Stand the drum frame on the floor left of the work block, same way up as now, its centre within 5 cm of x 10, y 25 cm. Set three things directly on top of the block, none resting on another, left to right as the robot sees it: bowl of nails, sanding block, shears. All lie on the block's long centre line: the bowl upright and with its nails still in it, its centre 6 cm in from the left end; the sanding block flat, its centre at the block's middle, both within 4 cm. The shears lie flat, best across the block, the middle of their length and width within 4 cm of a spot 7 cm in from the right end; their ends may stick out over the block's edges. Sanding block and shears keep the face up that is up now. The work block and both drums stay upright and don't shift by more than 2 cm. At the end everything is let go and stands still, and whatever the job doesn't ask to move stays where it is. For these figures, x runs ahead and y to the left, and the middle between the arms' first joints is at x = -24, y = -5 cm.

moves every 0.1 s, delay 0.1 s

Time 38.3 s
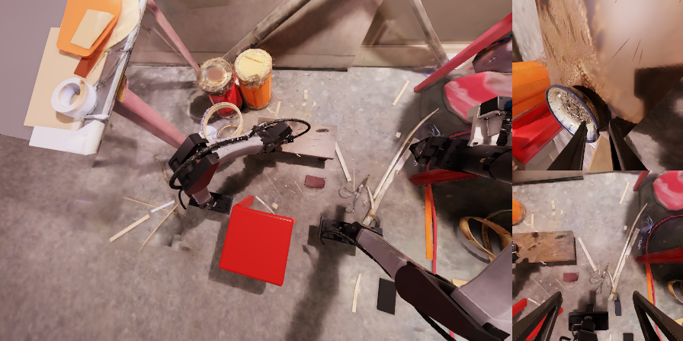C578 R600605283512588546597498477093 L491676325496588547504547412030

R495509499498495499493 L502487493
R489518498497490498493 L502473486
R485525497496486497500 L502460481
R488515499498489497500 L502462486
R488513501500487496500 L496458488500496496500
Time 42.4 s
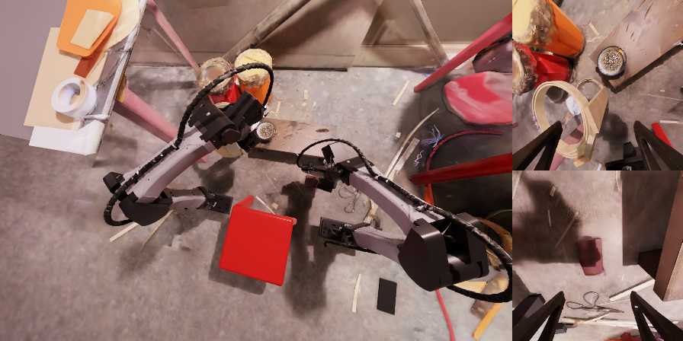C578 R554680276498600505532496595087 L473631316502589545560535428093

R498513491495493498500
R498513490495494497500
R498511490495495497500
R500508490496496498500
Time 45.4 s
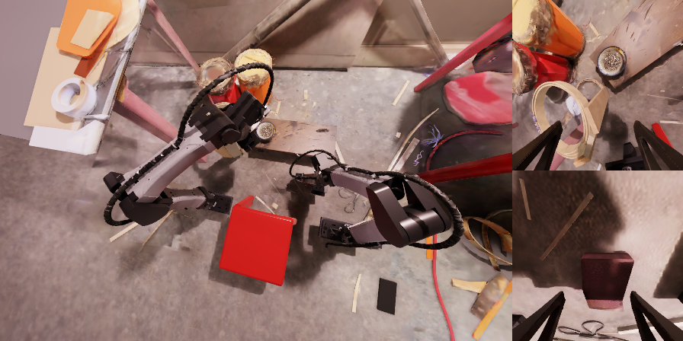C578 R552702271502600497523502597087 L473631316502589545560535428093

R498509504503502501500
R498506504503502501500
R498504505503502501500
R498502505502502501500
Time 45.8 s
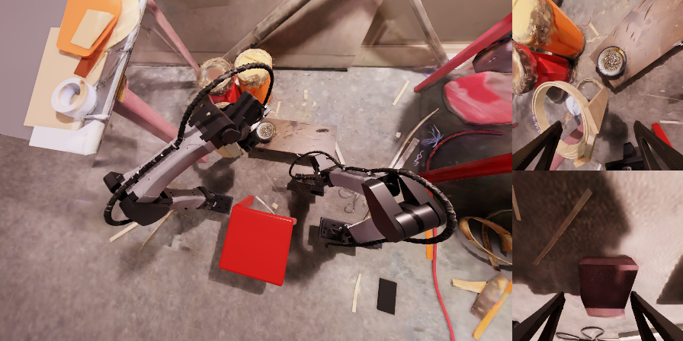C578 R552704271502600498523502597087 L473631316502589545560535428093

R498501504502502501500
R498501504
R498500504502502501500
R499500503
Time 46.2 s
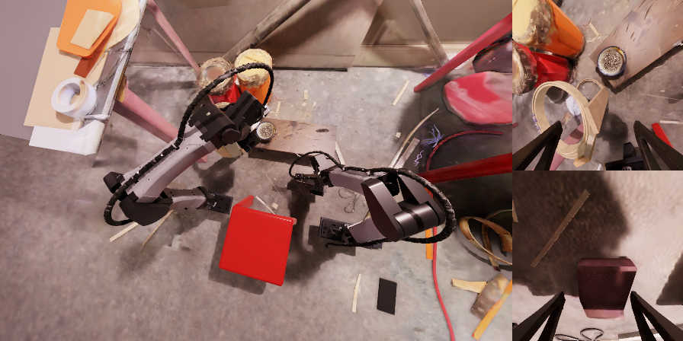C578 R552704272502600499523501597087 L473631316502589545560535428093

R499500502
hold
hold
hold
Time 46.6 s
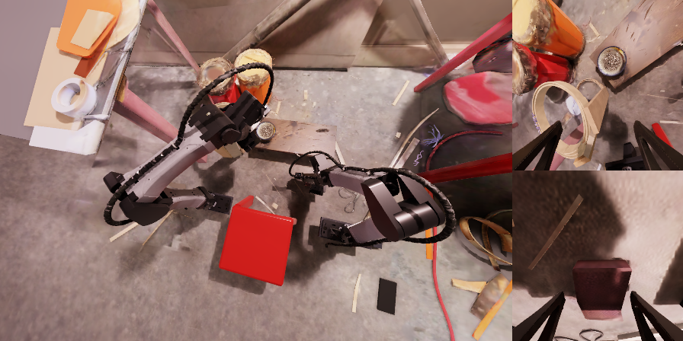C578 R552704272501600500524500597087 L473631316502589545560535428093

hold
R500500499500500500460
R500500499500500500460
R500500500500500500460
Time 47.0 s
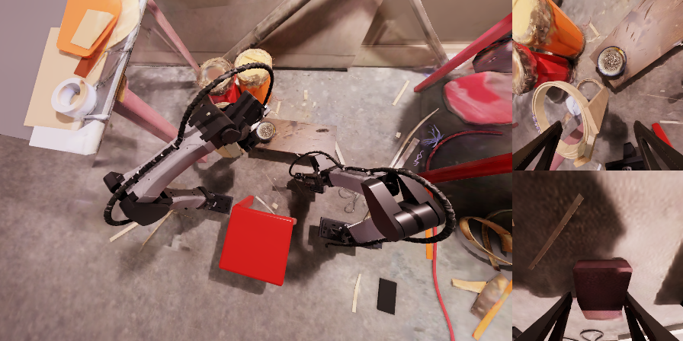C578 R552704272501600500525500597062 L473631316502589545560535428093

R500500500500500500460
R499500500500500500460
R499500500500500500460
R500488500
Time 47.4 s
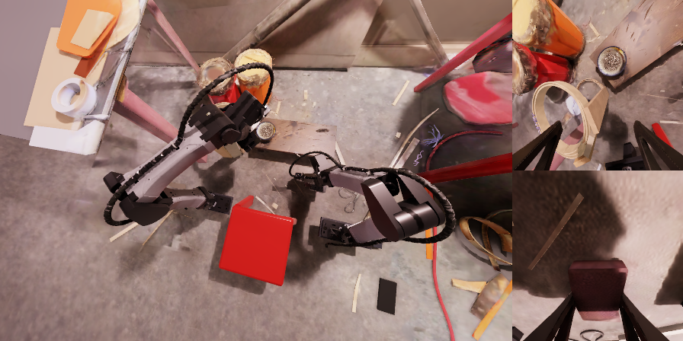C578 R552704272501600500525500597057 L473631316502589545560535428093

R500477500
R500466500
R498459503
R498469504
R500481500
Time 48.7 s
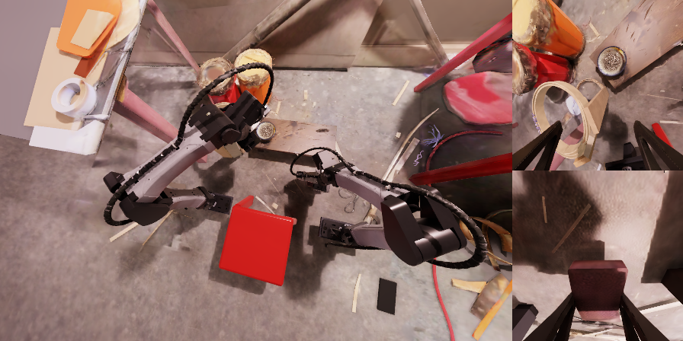C578 R552693272502600499525500597057 L473631316502589545560535428093

hold
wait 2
R495484511500508501490
R490467521500516501490
R486454530500523501490
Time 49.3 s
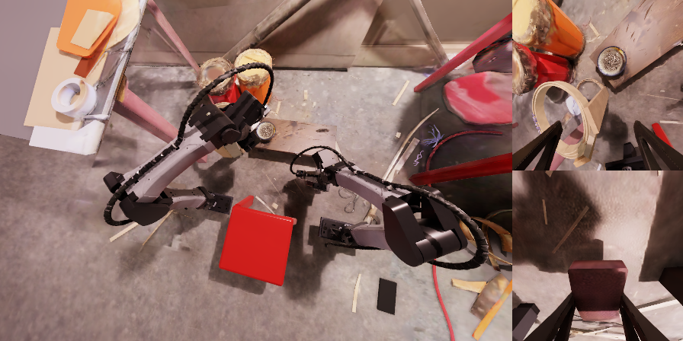C578 R551691274501600500528500596057 L473631316502589545560535428093

R486450527499527500490
R489460519496529499490
R491470513493530499490
R492485514492530499490
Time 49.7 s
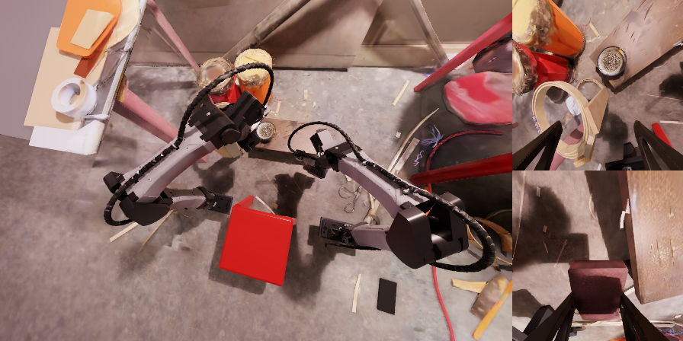C578 R545674288499600506550495587057 L473631316502589545560535428093

R492498515492530498490
R491507517492530499490
R489509520494530499490
R488508524495531499490
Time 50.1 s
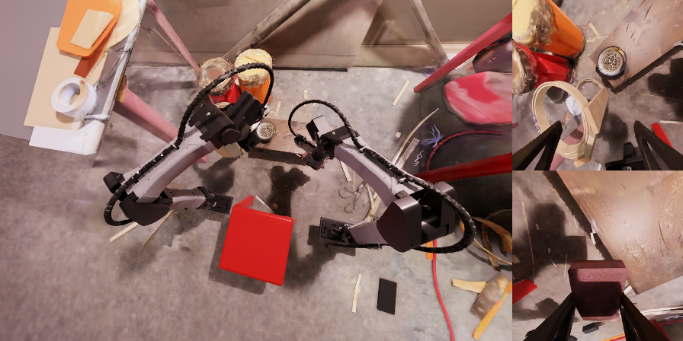C578 R541669295500600503572498569057 L473631316502589545560535428093

R487508526496531499490
R487509526496531500490
R487510525496531500490
R488511525496530499490
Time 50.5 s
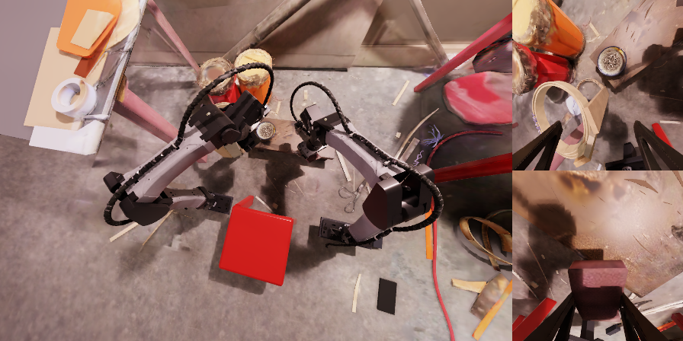C578 R536669306500600502589499546057 L473631316502589545560535428093

R487511526496530499490
R487512526496530499490
R488512525496530499490
R488512524496531499490
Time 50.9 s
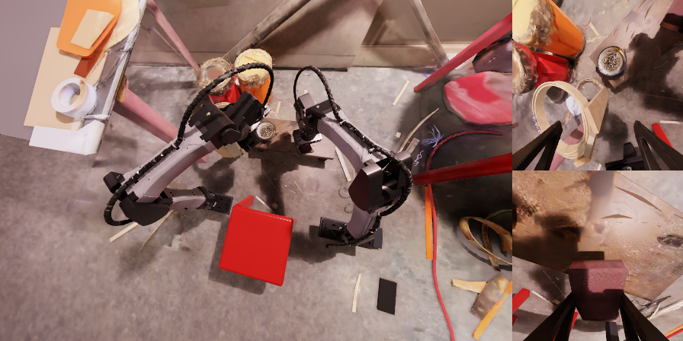C578 R531669316500600502598500519057 L473631316502589545560535428093

R490513522496529499490
R493513514495522499490
R496520507495517498490
R498524503495514498490
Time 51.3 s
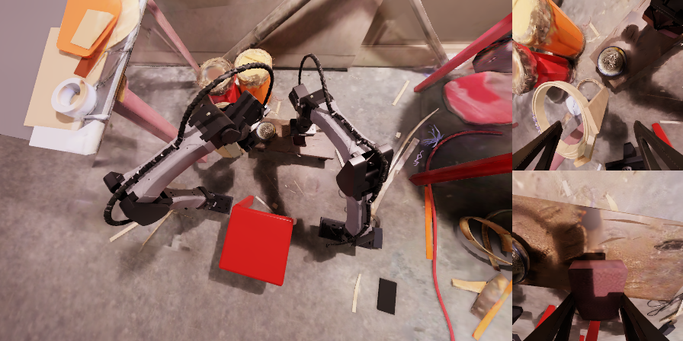C578 R527668325499600503600501494057 L473631316502589545560535428093

R498527504495511498490
R498526505496509498490
R499523505497507498490
R500522502498505499490
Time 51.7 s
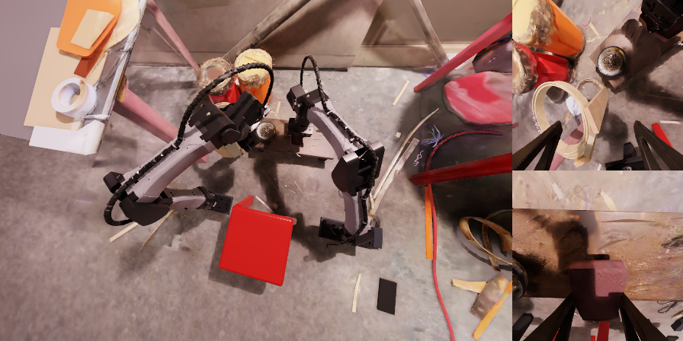C578 R526672326500600500599500484057 L473631316502589545560535428093

R500521501498503499490
R500523501
R501526501
R501526500
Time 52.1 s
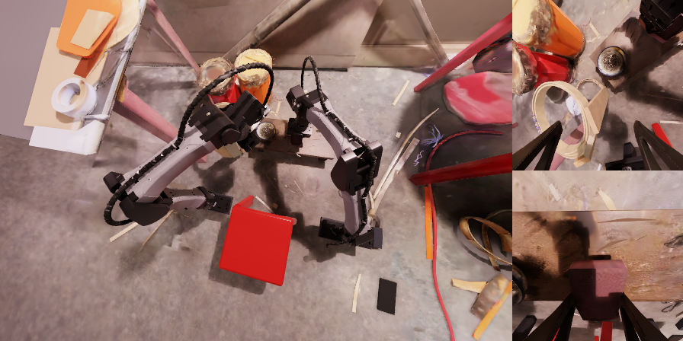C578 R526673326500600500598500481057 L473631316502589545560535428093

R501524500
R501523500
R501522500
R501522500
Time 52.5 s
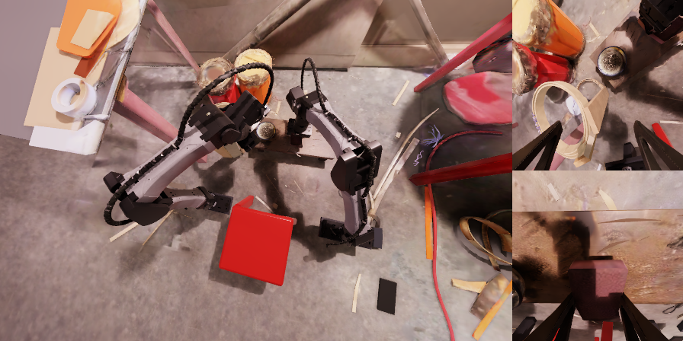C578 R526674326500600500598500481057 L473631316502589545560535428093

R502522499498500498490
R502519499
R501511500
R500502502
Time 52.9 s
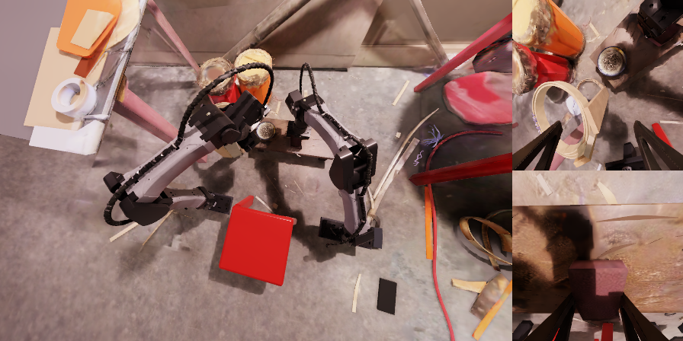C578 R526679326501600498598499481057 L473631316502589545560535428093

R499498502
R499498502
R499498502501500500522
R499498502501500500522
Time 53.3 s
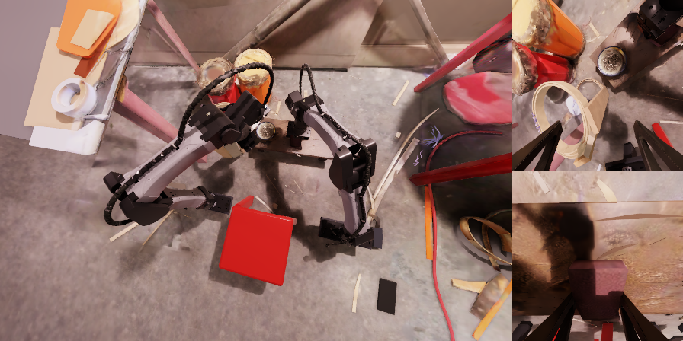C578 R527680326501600497598499481057 L473631316502589545560535428093

R500498502501500500520
R500498501
R501498500
R501498500
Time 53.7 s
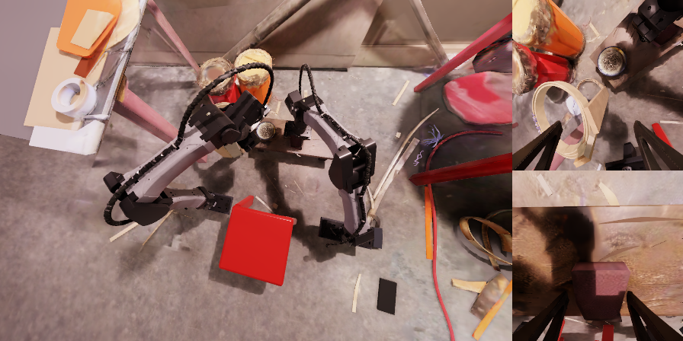C578 R526680326500600498598499481077 L473631316502589545560535428093

R502476499
R503453498
R515453488500502499462
R527465475500504498462
R537479463498506497480
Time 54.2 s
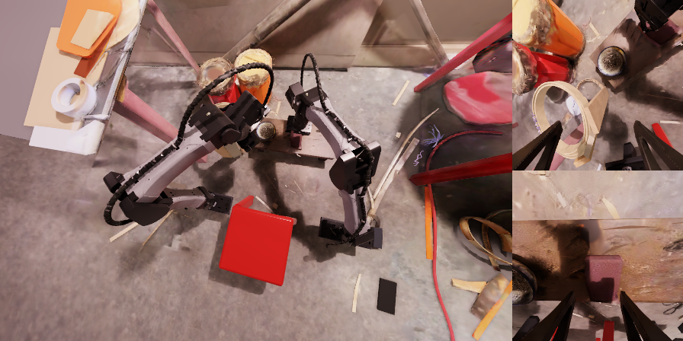C578 R526671326500600501598500481050 L473631316502589545560535428093

R539483469502507498500
R538486479507507500500
R537491480508507500500
R525493489508505500500
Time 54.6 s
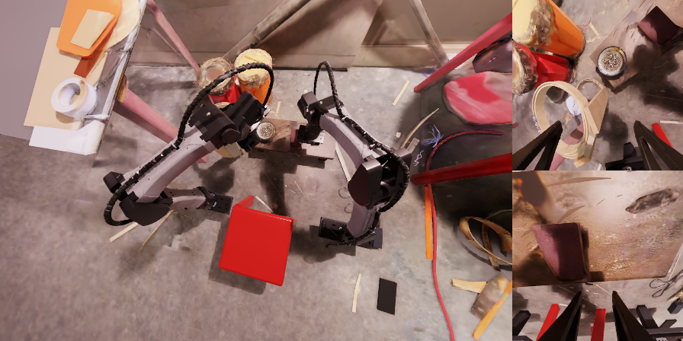C578 R538669313503600496597496475040 L473631316502589545560535428093

R524494490508505500500
R527495488508505500500
R534496479507506500500
R527493487507505500500
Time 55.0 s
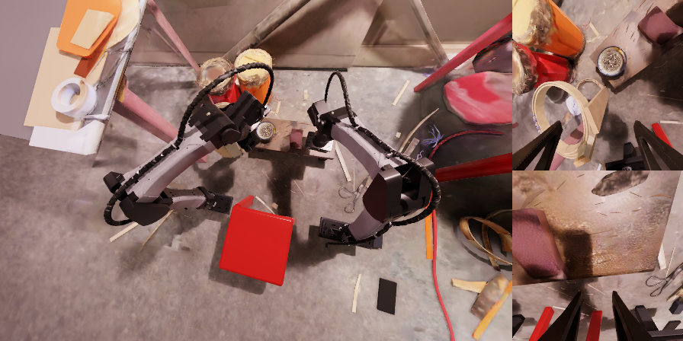C578 R546671306504600498595496470040 L473631316502589545560535428093

R526493488508504500500
R527496486508504500500
R534499476506505499500
R527495485505503499500
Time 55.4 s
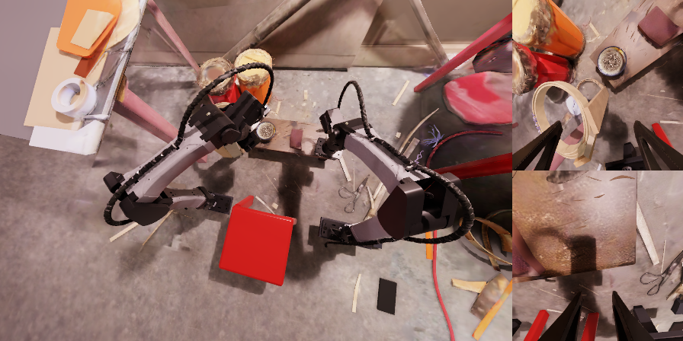C578 R555671300504600501593497464040 L473631316502589545560535428093

R527495486506503499500
R528498484507502499500
R534501474506503498500
R527498482505503498500
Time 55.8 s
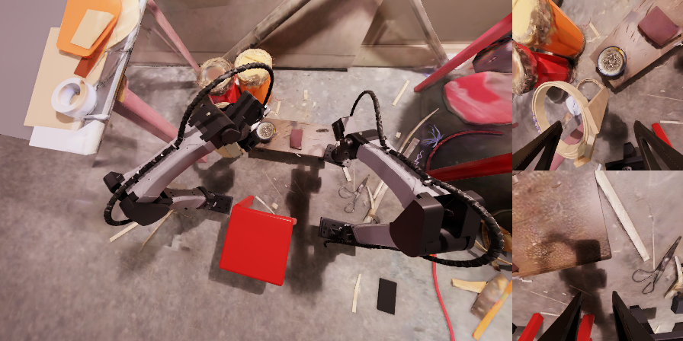C578 R563672293505600504591497459040 L473631316502589545560535428093

R527497486506502498500
R528500483506502498500
R534502474505503498500
R527499481504502498500
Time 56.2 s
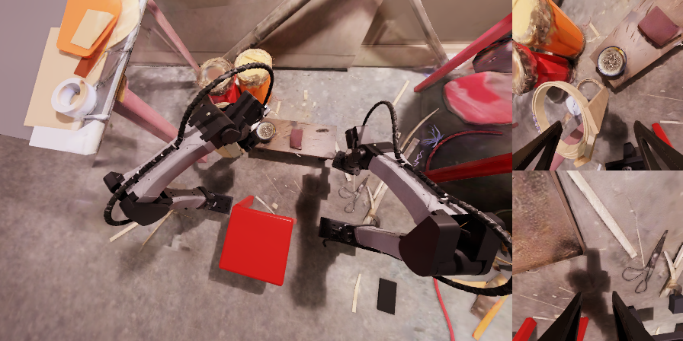C578 R572673286506600506589497454040 L473631316502589545560535428093

R526499484505501498500
R528501482505501498500
R533503473505502498500
R525500480504502499500
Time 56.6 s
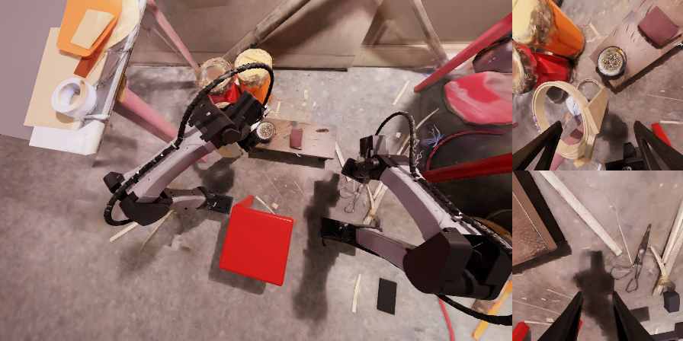C578 R581674279508599508586498449040 L473631316502589545560535428093

R523501482505500499500
R525503481504500499500
R529505475504501499500
R523502481504500499500
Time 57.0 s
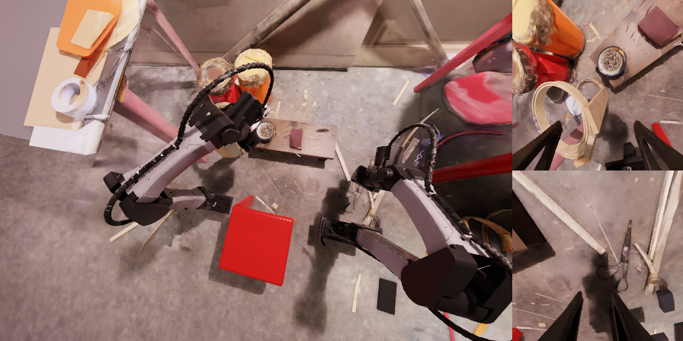C578 R590675272509599510583498444040 L473631316502589545560535428093

R517501486504498499500
R514501488504498499500
R513502488504498499500
R512502489504499499500
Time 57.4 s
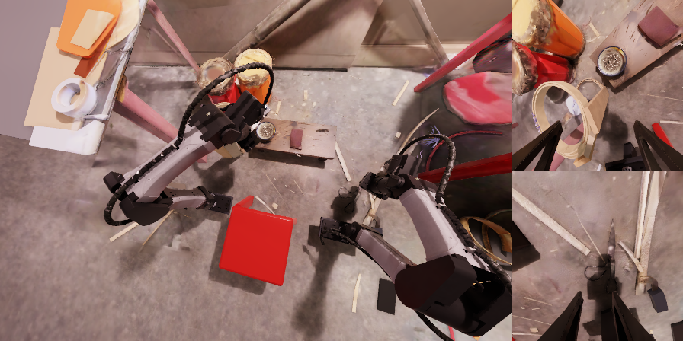C578 R597675266511599511581497441040 L473631316502589545560535428093

R509501492503498500500
R507501494503498500500
R506501494503498500500
R505501494503498500500
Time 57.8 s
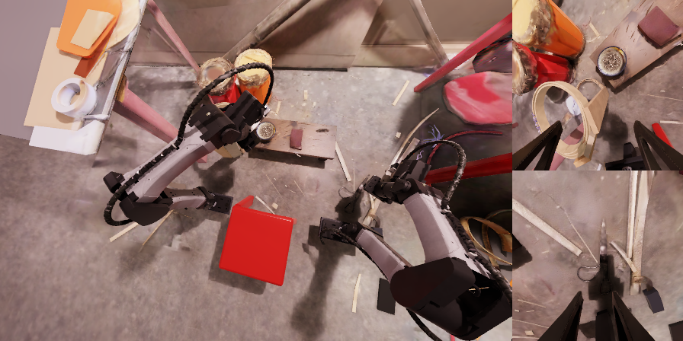C578 R601676263512599512580497440040 L473631316502589545560535428093

R505501494503498500500
R505501495504499500500
R502501497503498500500
R500500499503498500500
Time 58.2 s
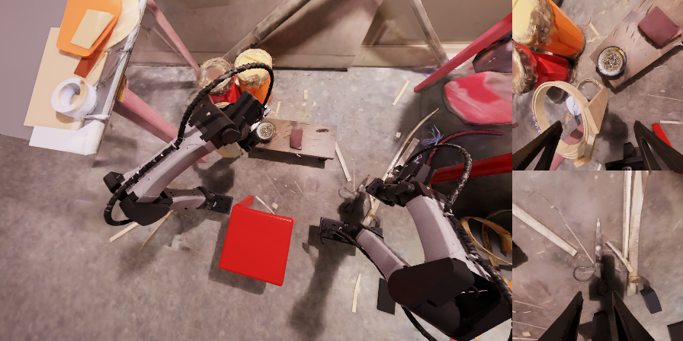C578 R603676261512599512579498439040 L473631316502589545560535428093

R499499500503498500500
R499499500503498500500
R502514504500498503500
R505528508497498506500
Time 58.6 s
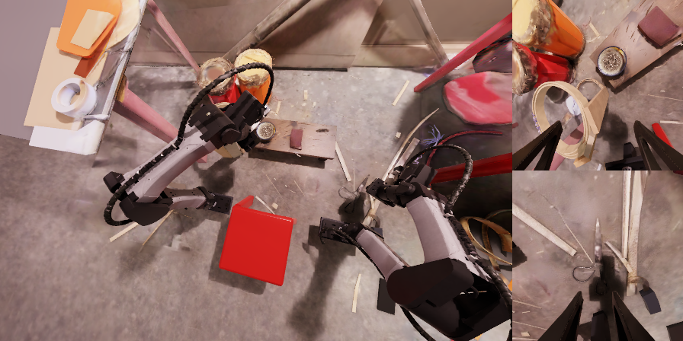C578 R603677261512598512580498439040 L473631316502589545560535428093

R508540511493498508500
R507532511495498506500
R511527517499498503500
R513525519501499502500
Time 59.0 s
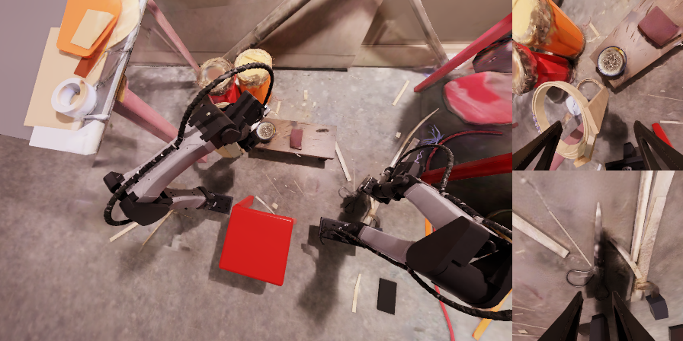C578 R604688261503600502580498440040 L473631316502589545560535428093

R512528516500499503500
R509524512500499503500
R506519510
R504516508
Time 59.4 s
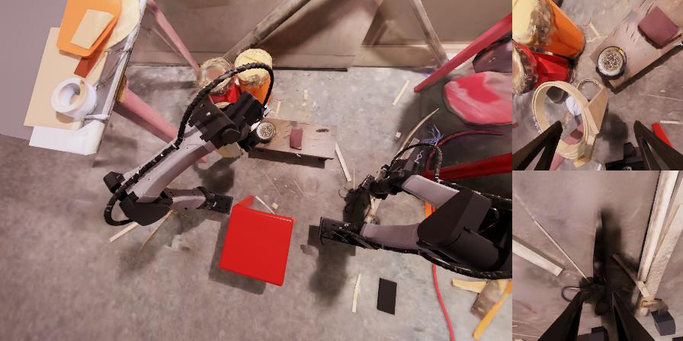C578 R606697264500600499580499441040 L473631316502589545560535428093

R502515506
R501513503
R500512501
R498511499
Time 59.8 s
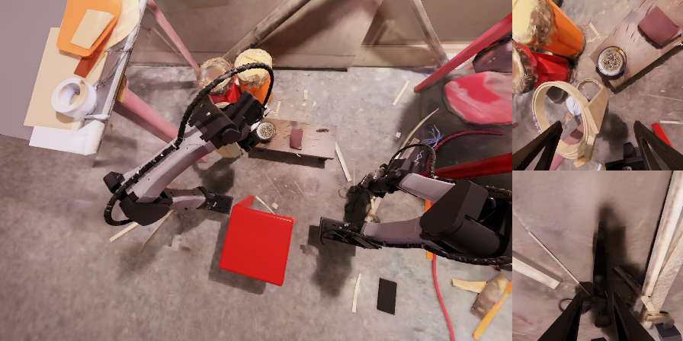C578 R608701267501600501581500441040 L473631316502589545560535428093

R497511498
R496512496
R496512496
R495510496
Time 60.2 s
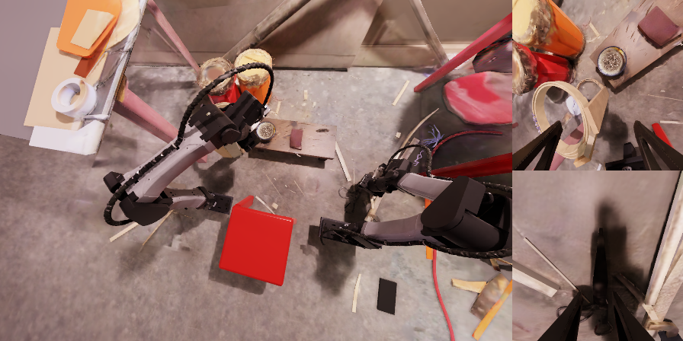C578 R608703267502600502581500441040 L473631316502589545560535428093

R496507496
R496505496
R495504495
R495504494
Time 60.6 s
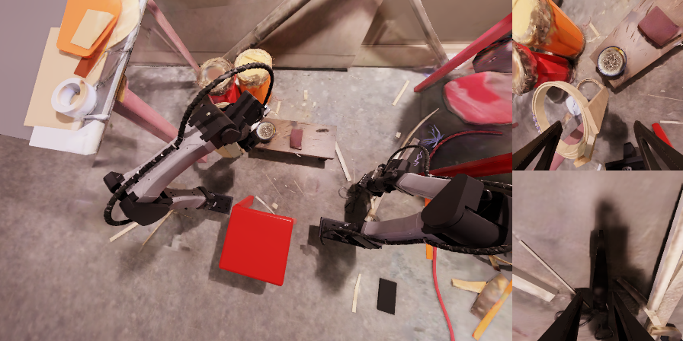C578 R609704268502600502581500441040 L473631316502589545560535428093

R494504494499499503500
R495504495
R497502497
R499501499
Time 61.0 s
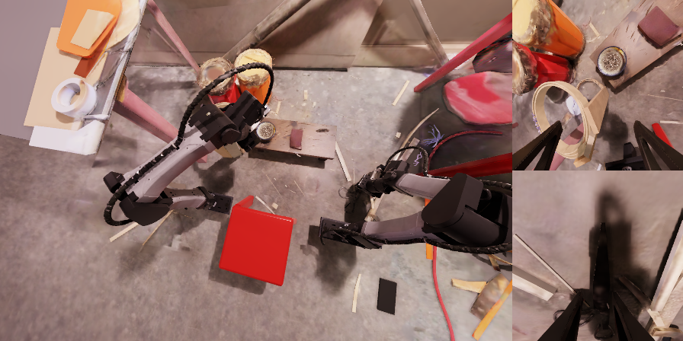C578 R607705267500600501581501441040 L473631316502589545560535428093

hold
hold
R500502499
R500504499
R500505499
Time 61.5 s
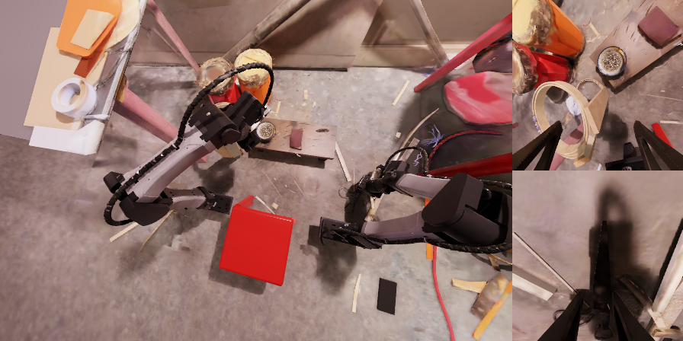C578 R607706266499600501581501442040 L473631316502589545560535428093

R500506500
R500500500
hold
R500499500
R500498500
R500497500
R500496500
R500495501
R500494501
R500494501
R500496501
R500497501
R500497501500500500460
R500496501500500500460
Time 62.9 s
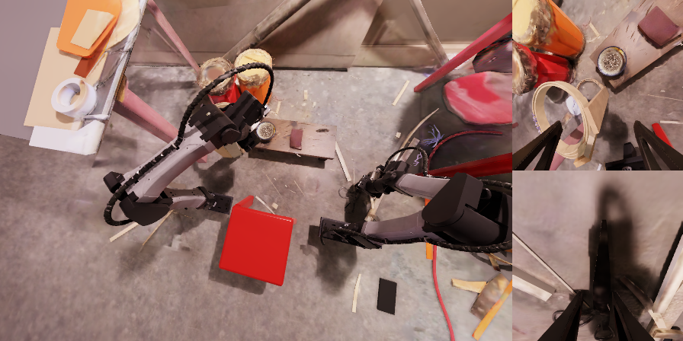C578 R607706266499600501581501442031 L473631316502589545560535428093

R500496501500500500480
R501496500500500499480
R501496500500500499480
R501489500
R501482500
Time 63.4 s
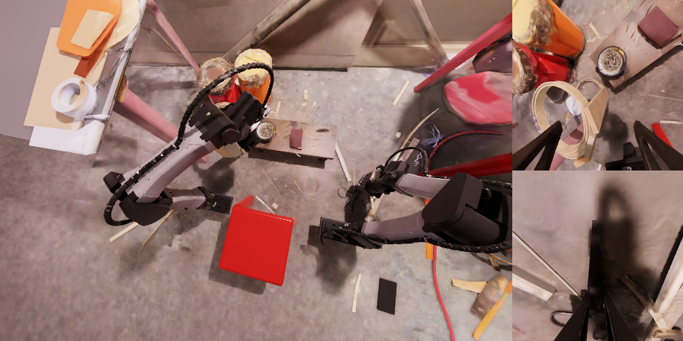C578 R607706266499600501581502442021 L473631316502589545560535428093

R501474501
R502470502
R502467502
R503464503
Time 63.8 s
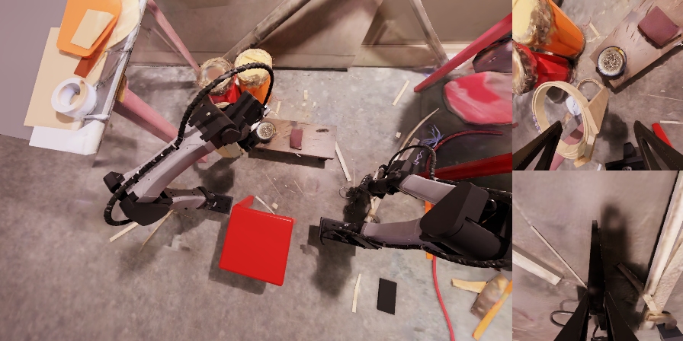C578 R607699266499600502581502442021 L473631316502589545560535428093

R503473502
R502484501
R501493500
R501496501
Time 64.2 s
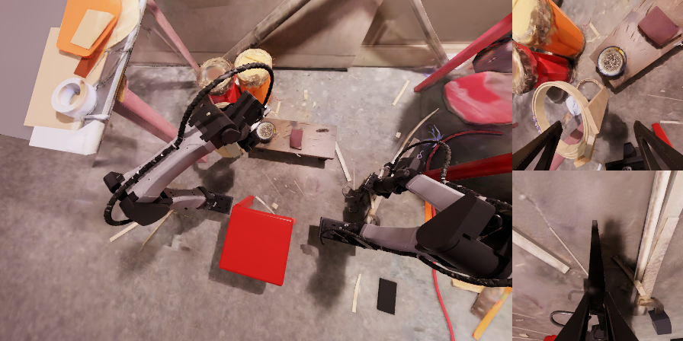C578 R607693266499600502581502442021 L473631316502589545560535428093

R503495503
R504495504
R504496504
R504496504
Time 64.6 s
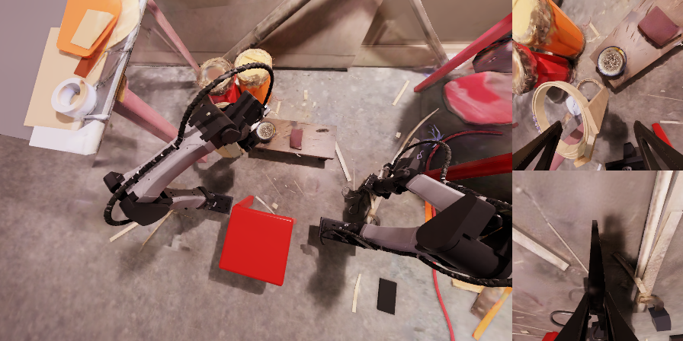C578 R606692265498600500581502442021 L473631316502589545560535428093

R503497503
R502498502
R501499502
hold
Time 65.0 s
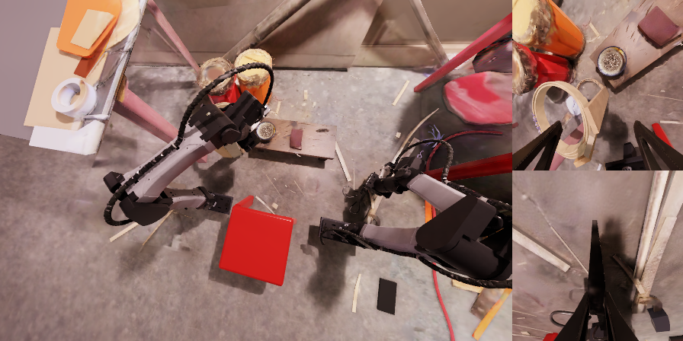C578 R607692266499600501581502442021 L473631316502589545560535428093

hold
R492483513500498500490
R483467526500495500490
R474455537500493500490
R469453538499493501490
